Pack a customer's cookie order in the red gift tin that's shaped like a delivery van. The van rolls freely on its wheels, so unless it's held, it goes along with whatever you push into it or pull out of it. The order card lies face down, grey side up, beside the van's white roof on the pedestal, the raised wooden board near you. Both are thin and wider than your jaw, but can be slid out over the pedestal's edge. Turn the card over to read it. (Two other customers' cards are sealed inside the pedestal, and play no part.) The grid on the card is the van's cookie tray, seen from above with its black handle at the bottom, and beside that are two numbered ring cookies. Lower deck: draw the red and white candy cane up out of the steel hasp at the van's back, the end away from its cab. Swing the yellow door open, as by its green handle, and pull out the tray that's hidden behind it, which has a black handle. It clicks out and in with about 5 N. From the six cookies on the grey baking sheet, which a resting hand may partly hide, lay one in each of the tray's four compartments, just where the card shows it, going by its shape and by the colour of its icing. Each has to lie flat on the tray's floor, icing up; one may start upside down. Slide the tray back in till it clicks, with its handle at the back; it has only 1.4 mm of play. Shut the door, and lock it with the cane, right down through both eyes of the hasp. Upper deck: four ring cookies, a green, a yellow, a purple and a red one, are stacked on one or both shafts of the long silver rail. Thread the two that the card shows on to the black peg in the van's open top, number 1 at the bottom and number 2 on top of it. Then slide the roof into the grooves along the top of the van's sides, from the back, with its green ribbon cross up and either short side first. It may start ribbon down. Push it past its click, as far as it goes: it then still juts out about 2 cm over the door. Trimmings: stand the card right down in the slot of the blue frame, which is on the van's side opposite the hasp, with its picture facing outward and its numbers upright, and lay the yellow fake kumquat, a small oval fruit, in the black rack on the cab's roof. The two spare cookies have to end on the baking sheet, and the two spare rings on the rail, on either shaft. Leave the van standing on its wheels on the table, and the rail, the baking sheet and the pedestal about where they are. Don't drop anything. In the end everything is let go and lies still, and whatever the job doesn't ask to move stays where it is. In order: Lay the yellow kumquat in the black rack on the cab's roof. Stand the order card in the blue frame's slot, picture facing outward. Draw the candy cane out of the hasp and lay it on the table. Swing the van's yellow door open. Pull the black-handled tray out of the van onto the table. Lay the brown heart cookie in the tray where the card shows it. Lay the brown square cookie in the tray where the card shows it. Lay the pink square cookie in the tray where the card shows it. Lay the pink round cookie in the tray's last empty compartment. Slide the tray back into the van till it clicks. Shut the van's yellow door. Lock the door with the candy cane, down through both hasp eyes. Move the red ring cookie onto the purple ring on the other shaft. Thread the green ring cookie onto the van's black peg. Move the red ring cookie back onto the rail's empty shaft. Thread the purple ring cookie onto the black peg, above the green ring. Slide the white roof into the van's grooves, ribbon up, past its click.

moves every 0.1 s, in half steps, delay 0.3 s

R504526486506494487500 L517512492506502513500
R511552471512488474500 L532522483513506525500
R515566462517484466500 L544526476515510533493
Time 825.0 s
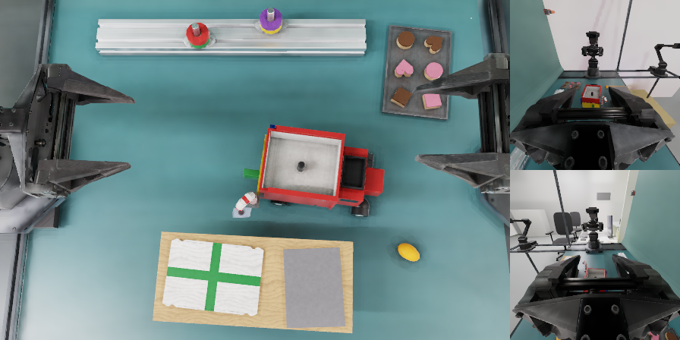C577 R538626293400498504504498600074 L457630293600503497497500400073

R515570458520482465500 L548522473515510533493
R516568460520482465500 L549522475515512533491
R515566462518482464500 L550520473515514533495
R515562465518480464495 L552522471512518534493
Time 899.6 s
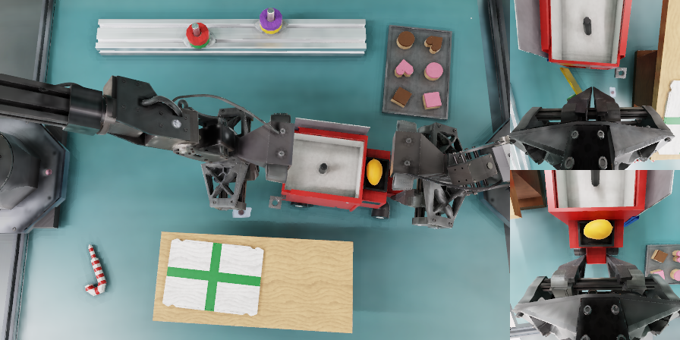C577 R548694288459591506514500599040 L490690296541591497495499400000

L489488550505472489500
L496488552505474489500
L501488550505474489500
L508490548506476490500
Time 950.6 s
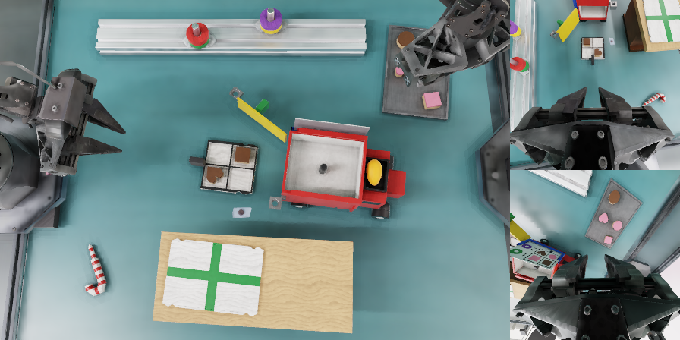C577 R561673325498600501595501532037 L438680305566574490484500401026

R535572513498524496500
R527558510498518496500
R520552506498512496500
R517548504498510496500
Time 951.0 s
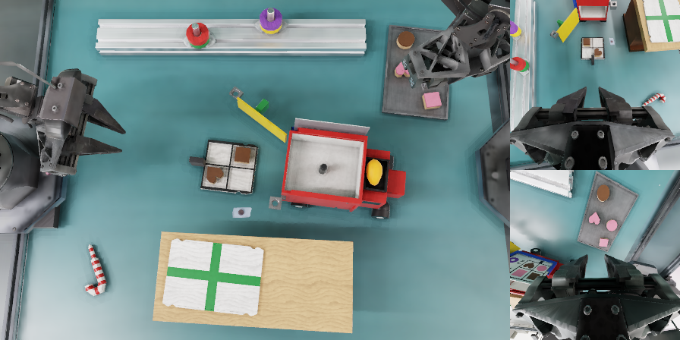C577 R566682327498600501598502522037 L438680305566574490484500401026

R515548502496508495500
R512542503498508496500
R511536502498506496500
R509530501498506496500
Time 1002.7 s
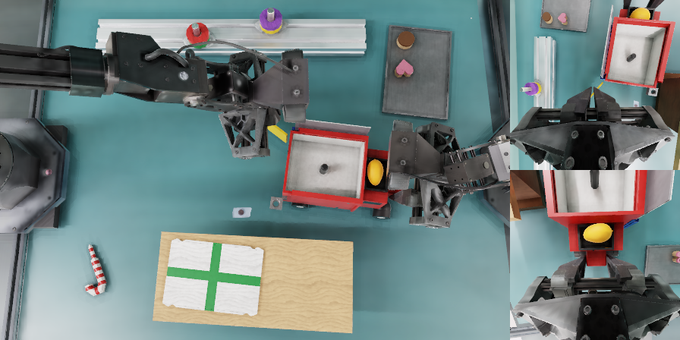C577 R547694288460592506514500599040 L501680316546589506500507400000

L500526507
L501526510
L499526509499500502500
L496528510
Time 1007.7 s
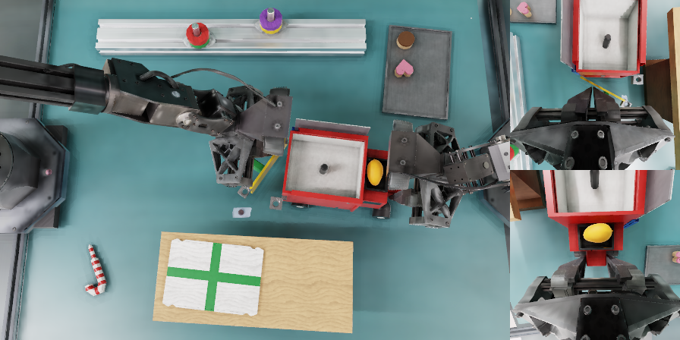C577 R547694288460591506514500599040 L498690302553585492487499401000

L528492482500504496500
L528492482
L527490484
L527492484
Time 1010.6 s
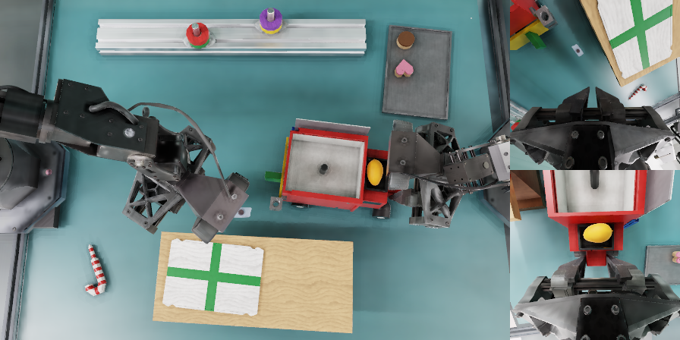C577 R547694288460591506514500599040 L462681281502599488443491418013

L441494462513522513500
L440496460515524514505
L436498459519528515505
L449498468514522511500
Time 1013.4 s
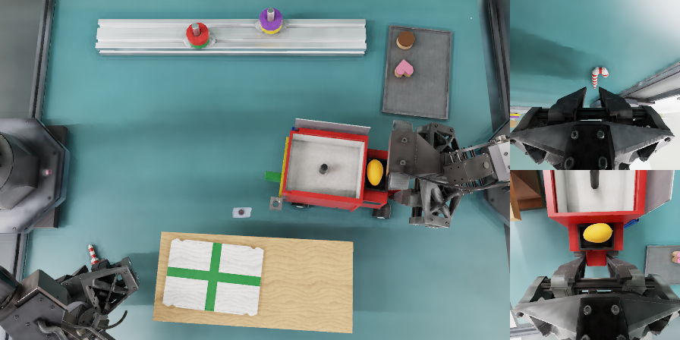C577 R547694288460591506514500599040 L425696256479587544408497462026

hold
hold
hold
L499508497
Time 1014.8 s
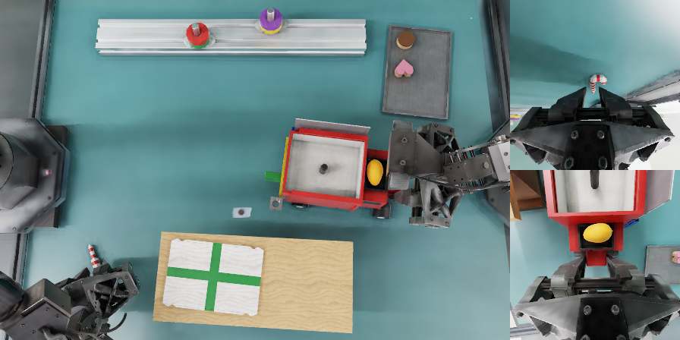C577 R547694288460591506514500599040 L424701255479587546407498463026

L496502502
L498502503
L498502503
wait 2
L499500502498500499474
L499500502500500500474
L500498500501500498486
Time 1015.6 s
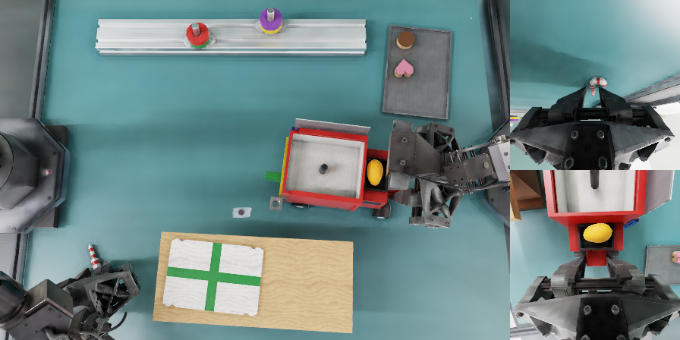C577 R547694288460591506514500599040 L424702255479587546407498462026

L501498498498498499490
L501500498498500499490
L500500500500500500490
L501472498
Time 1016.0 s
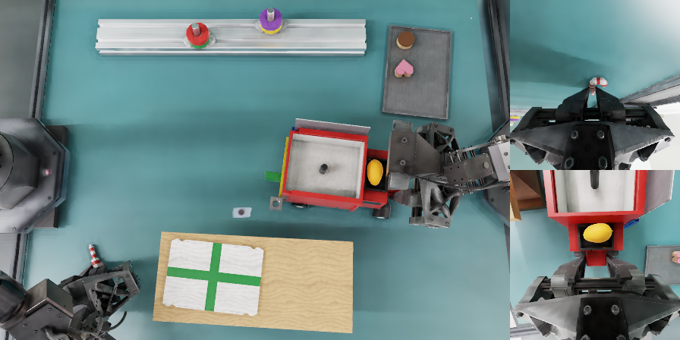C577 R547694288460591506514500599040 L424702255480586546407498462011

L501446498
L507424500493496500490
L515418495485492498490
L527414498473486497490
L537412502464480496490
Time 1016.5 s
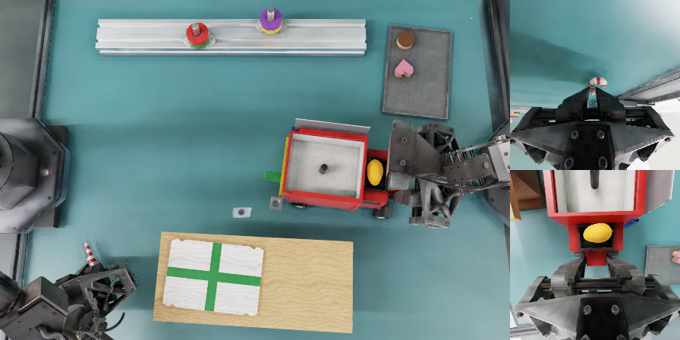C577 R547694288460591506514500599040 L423696256479586546408497462011

L542412505460478496490
L544412505458478492490
L547416504457480489490
L548418502456480486490
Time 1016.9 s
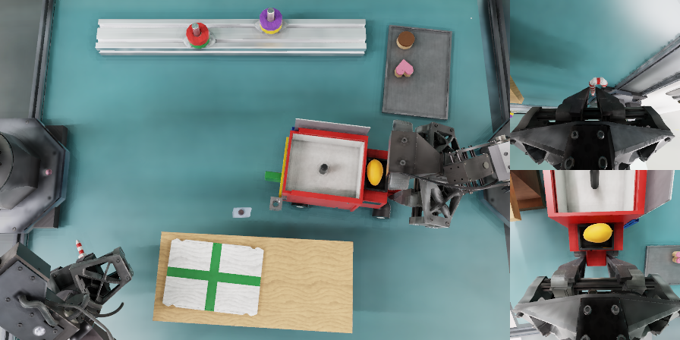C577 R547694288460591506514500599040 L426684257476592532411492456011

L552426504458480485490
L553432506460480481490
L558442506460480477490
L561448508461478475490
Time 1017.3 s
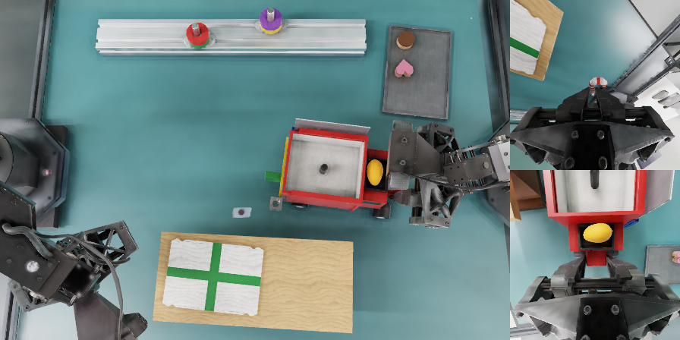C577 R547694288460591506514500599040 L432671258478597506416484449011

L565456510464478475490
L566460511466476471490
L568468512469476471490
L567474514470476469490
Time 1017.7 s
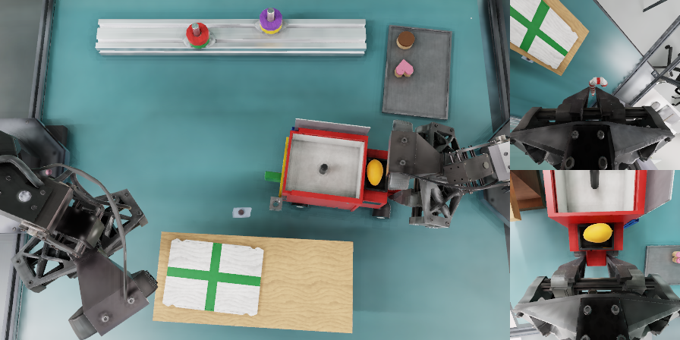C577 R547694288460591506514500599040 L441662260491597479421481442011

L569482518472474470490
L571484519474472469490
L574488521476470471490
L576490522477470469490
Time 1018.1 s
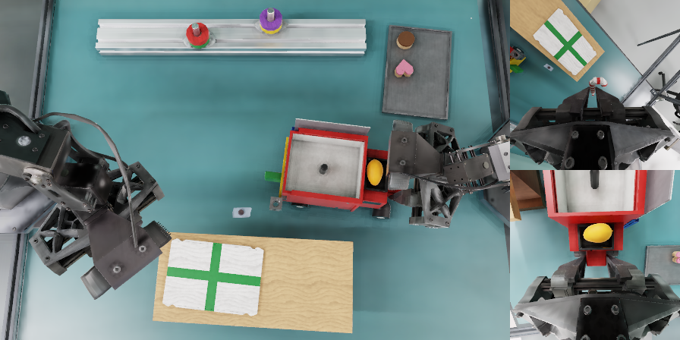C577 R547694288460591506514500599040 L450659262509593465426482435011

L581492525480468468490
L586492529483466468490
L589494528484468469490
L589498531486466470490
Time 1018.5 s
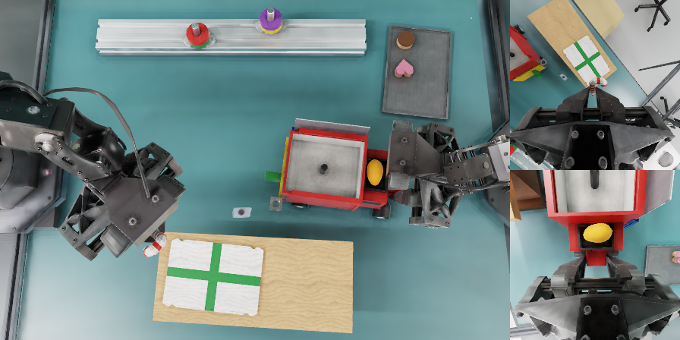C577 R547694288460591506514500599040 L462657265531584456435485426011

L587500531490464470490
L581502533492462471490
L572504529494462472490
L565506525494460475490
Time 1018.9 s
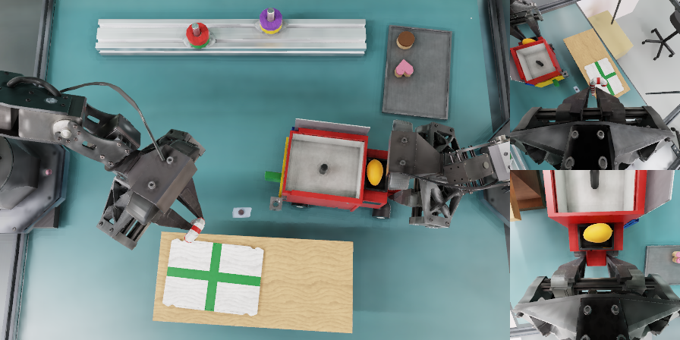C577 R547694288460591506514500599040 L477657270557571458449489414011

L559510519498460477490
L555510518501460479490
L549512517504458483490
L546510517504456486490
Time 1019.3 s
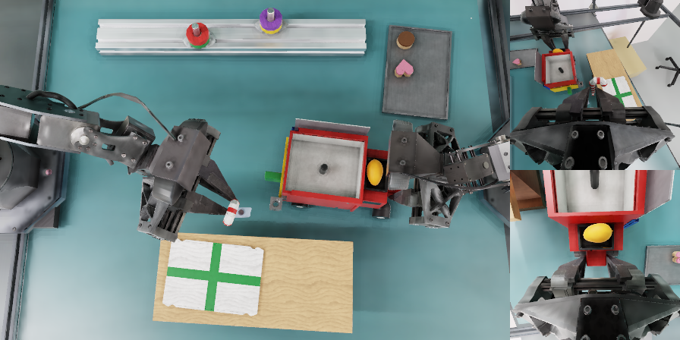C577 R547694288460591506514500599040 L488658275575559471469493405011

L544512516509458489490
L546508517509458489490
L536500511507472493490
L526504504504482493490
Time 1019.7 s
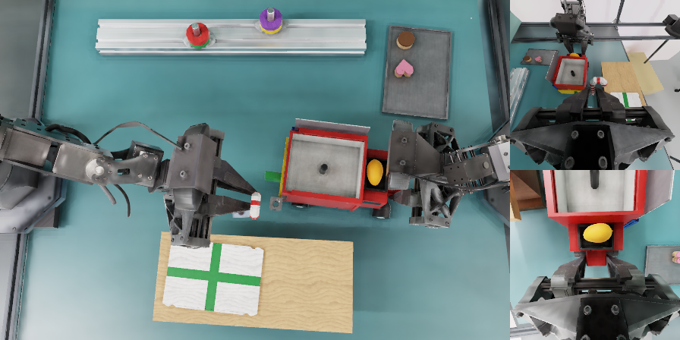C577 R547694288460591506514500599040 L494661278584554493494497400011

L521508501503488495490
L519510503505490496490
L519508500505494496490
L519504500503496495490
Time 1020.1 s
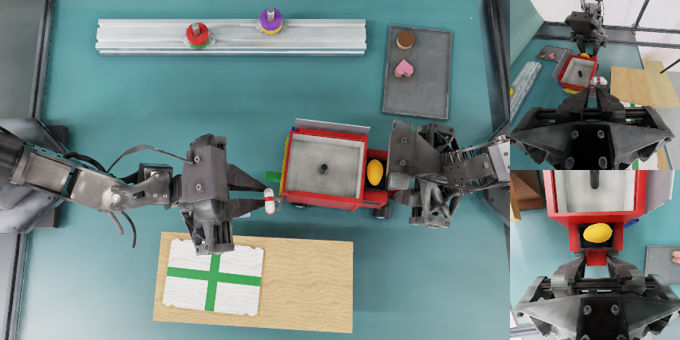C577 R547694288460591506514500599040 L497664280585552507509499400011

L517504499503496495490
L517504496503496495490
L517504496503496495490
L517496496503498495490
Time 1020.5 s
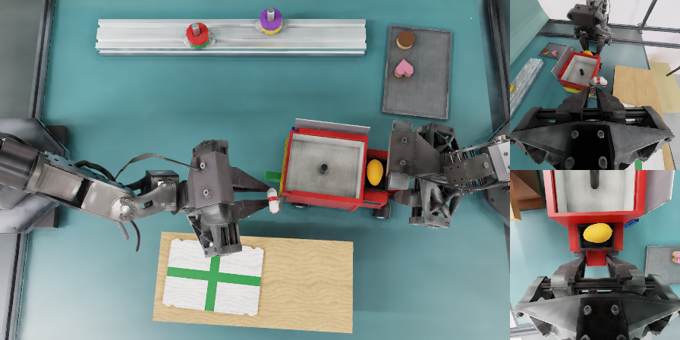C577 R547694288460591506514500599040 L498667280585552511513500401011

L514490497
L514488497
L514488497
L512488496
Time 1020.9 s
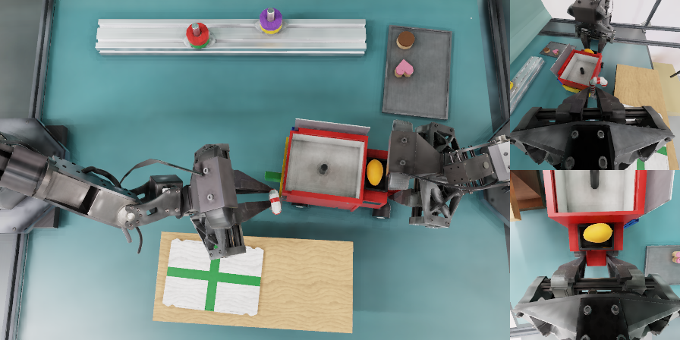C577 R547694288460591506514500599040 L499669280585551514515501401011

L512488496
L509490496
L506496499
hold
hold
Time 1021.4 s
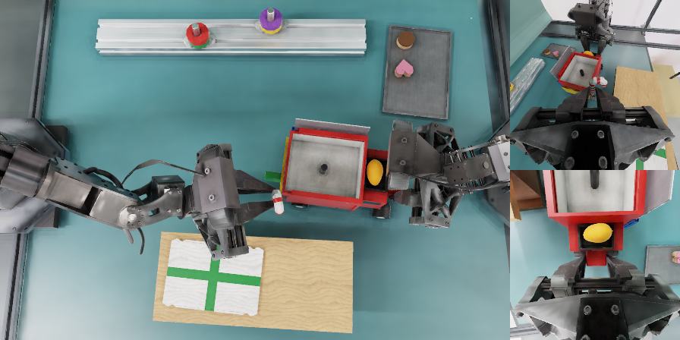C577 R547694288460591506514500599040 L500668280585550514515501401011

hold
hold
L498504499
L497512501
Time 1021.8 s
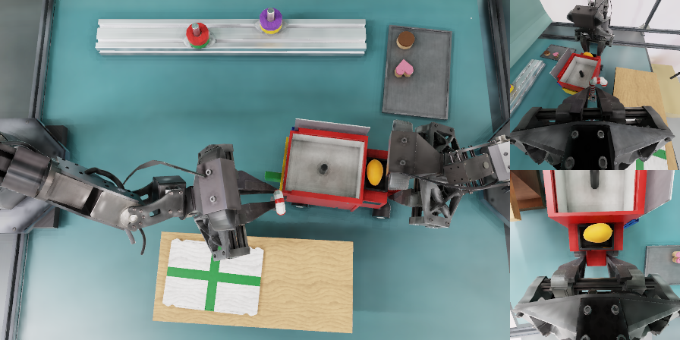C577 R547694288460591506514500599040 L500668280586550514515502401011

L496514500
L494518501
L493524500
L492524502
L492520502
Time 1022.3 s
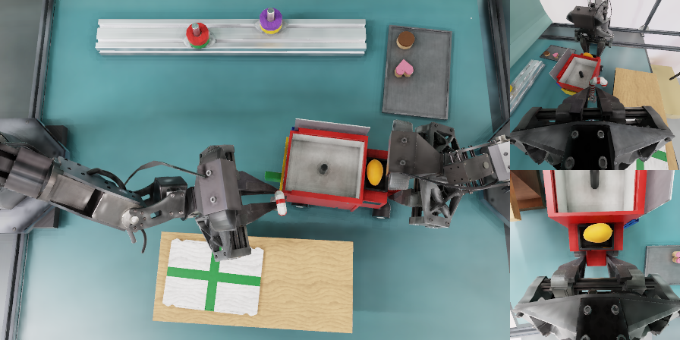C577 R547694288460591506514500599040 L501668279586549514515501401011

L491514504
L492512502
L491510504
L492510502
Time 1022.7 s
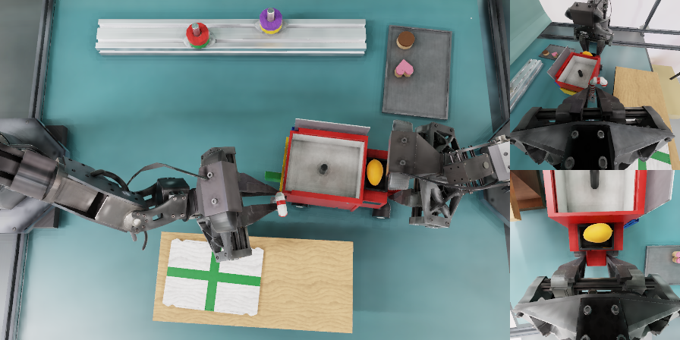C577 R547694288460591506514500599040 L501670279586549514515501401011

L493508503
L496504502
hold
hold
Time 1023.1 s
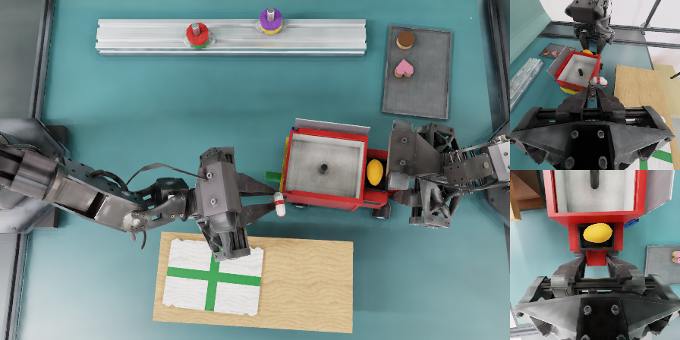C577 R547694288460591506514500599040 L500671280586549514515502401011

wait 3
L500506500
L500510500
L500518500
L498520499
L500516500
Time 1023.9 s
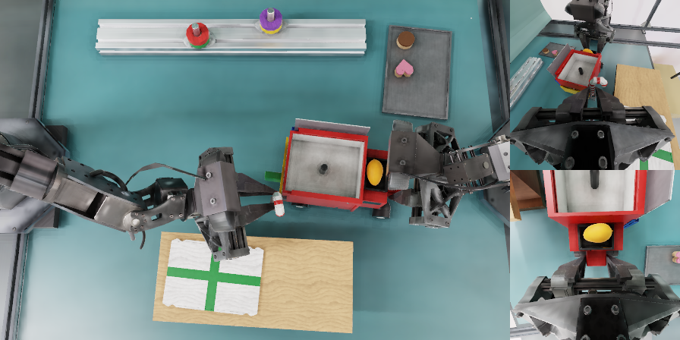C577 R547694288460591506514500599040 L500671280586550514515502401011

L500514500
L500520500
L500500500
L500500500500500500490
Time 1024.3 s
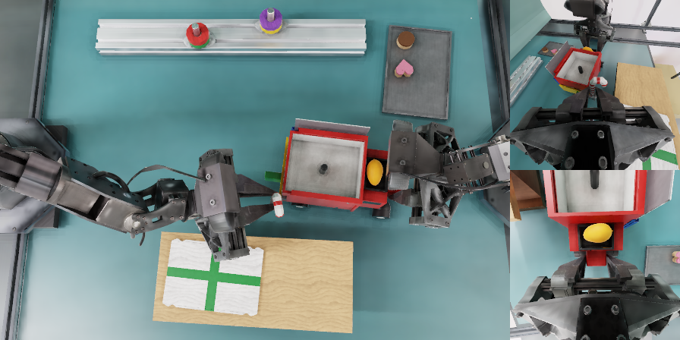C577 R547694288460591506514500599040 L500673280586549514515502401011

L502494501
L503494499
L502494501
L502494501
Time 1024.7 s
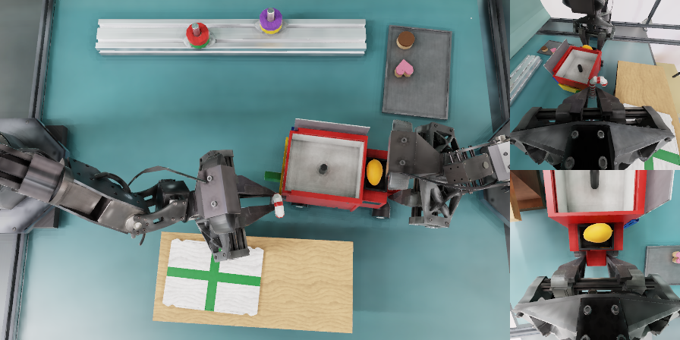C577 R547694288460591506514500599040 L500674280586549514515502401011

L502470501
L502446501500500500490
L503448499
L506462499
L508476498
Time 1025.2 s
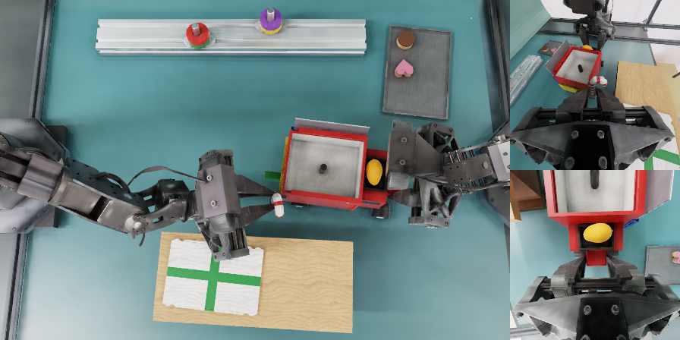C577 R547694288460591506515500599040 L499672280585551515515504401011

L508480498
L508478498
L507486497
L503492499
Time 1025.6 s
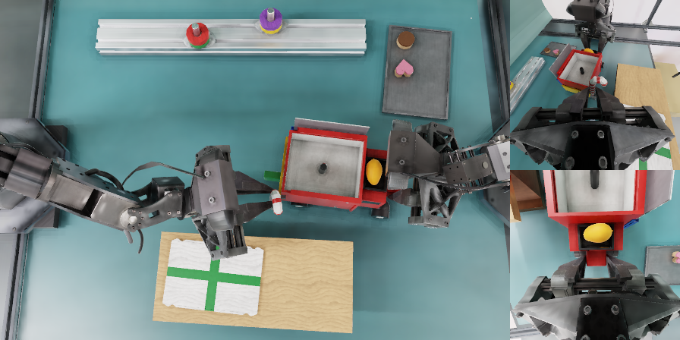C577 R547694288460591506515500599040 L499670280585551515516502401011

L502496501
hold
hold
hold
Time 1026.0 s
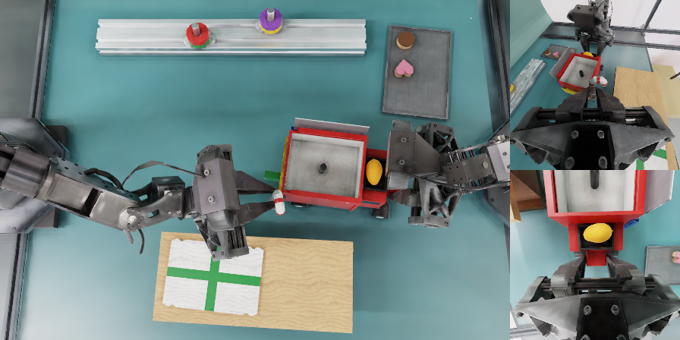C577 R547694288460591506515500599040 L500668280586550514515502401011

L500504500
L499510502
L496514502
L495522504
L494530506
L492532505
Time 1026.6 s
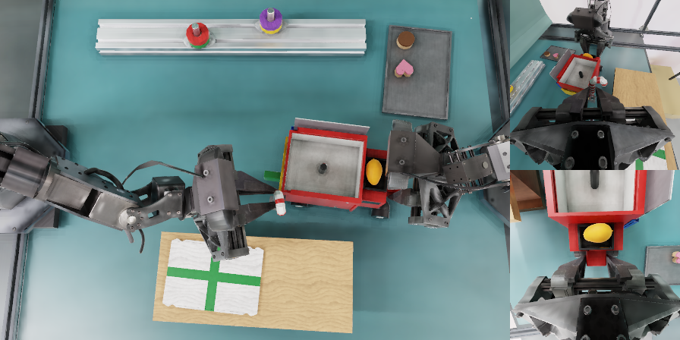C577 R547694288460591506515500599040 L500667279587548513515501401011

L492534505503500507490
L492530505502500508490
L491528506500498507490
L491526506501498506490
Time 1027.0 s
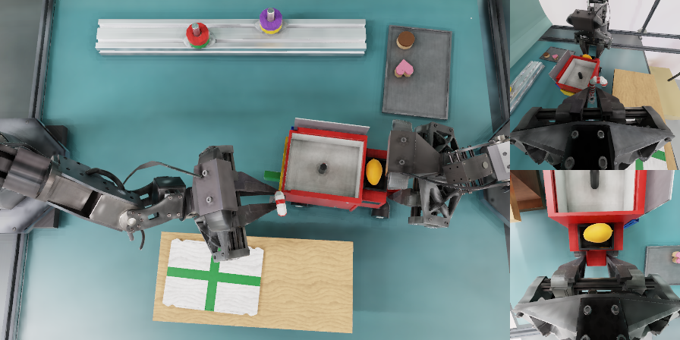C577 R547694288460591506515500599040 L501667279587547513514501401011

L491526506501498506490
L494520506
L497512505
L498506503
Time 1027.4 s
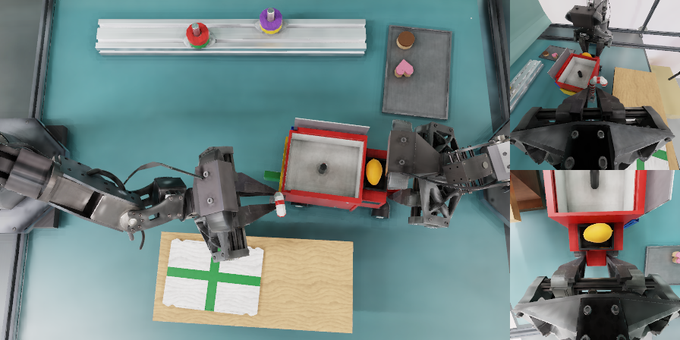C577 R547694288460591506515500599040 L500670279586549513514501401011

L498504503
hold
hold
hold
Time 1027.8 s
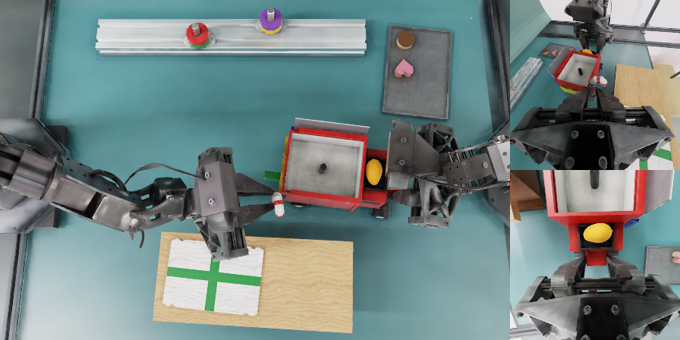C577 R547694288460591506515500599040 L500671280586549514515502401011

L500504500
L500506500
L502508501
L500508500
L502508501
L501508498
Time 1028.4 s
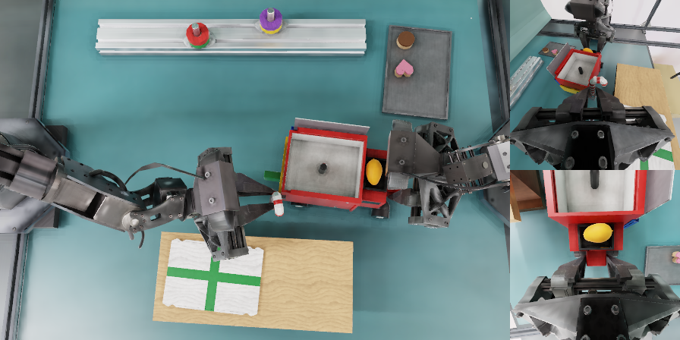C577 R547694288460591506515500599040 L500672280586550514515501401011

L500508500
L500508500
L500506500
L500506500
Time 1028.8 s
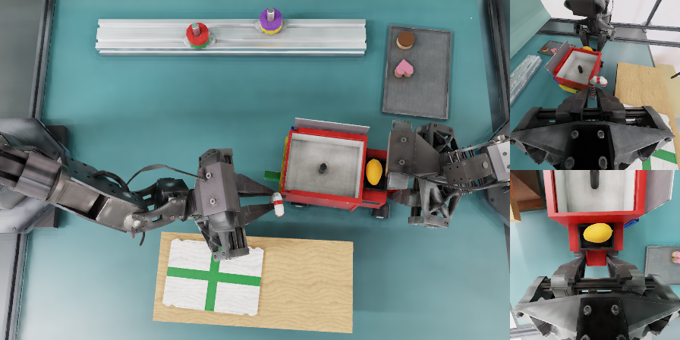C577 R547694288460591506515500599040 L500673280586550514515501401011

L502506501
L502508501
L501510498
L501508498
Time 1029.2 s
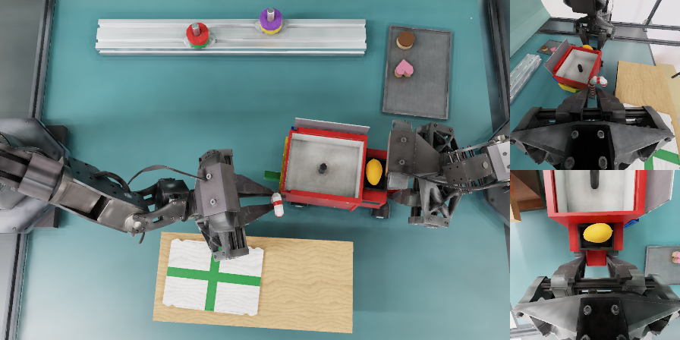C577 R547694288460591506515500599040 L500675280586550514515501401011

L501506498
L500508500
L501504498
L501506498
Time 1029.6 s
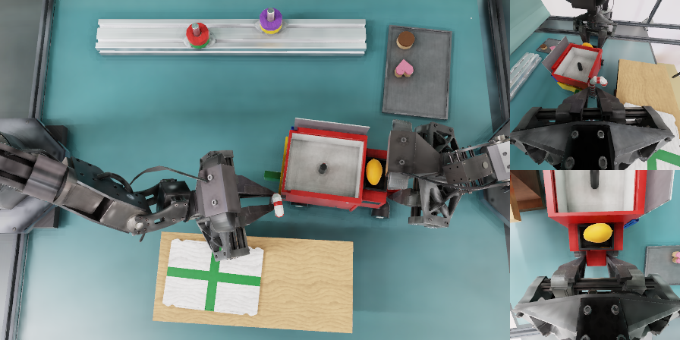C577 R547694288460591506515500599040 L500677280586550514515501401011

L500508500
L501504498
L501506498
hold
